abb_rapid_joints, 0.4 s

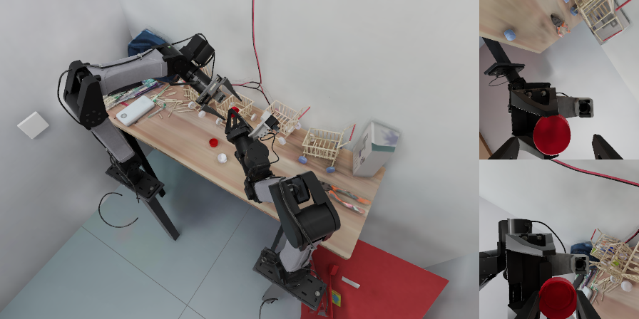R joints 55 95 35 72 4 61, 272 53 255, 63 75 19, 46 -16 -87, 34. L joints -17 86 74 -46 63 -90, 278 73 269, -3 -92 -39, 82 -25 52, 71. Camera -186 -247 907, 44 27 -86, 53 -85 0
T_ROB_R: MoveAbsJ [54.5,95.0,35.0,72.1,4.1,60.9], vmax, fine, tool0;
T_ROB_R: g_MoveTo 33.8;
T_ROB_L: MoveAbsJ [-16.9,86.0,74.3,-46.1,63.2,-90.1], vmax, fine, tool0;
T_ROB_L: g_MoveTo 71.5;

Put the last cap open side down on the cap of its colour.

T_ROB_R: MoveAbsJ [54.5,95.1,35.0,72.6,3.9,60.8], vmax, fine, tool0;
T_ROB_R: g_MoveTo 23.8;
T_ROB_L: MoveAbsJ [-17.2,87.3,75.0,-46.8,64.5,-91.0], vmax, fine, tool0;
T_ROB_L: g_MoveTo 72.1;
